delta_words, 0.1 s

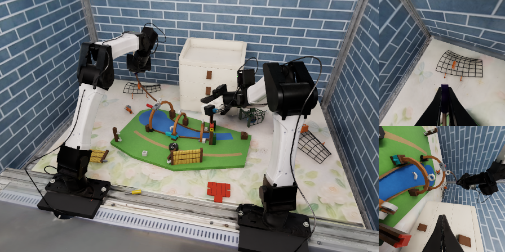R 59 544 859, -84 32 44, -23 -94 24, 0. L -244 537 1098, -35 74 58, 93 22 28, 12. Camera 704, 0 62 79, 100 0 0

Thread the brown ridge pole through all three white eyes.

R right 0 tipaway 0 L left 4 up 21 tipaway 4 ccw 2 close 12
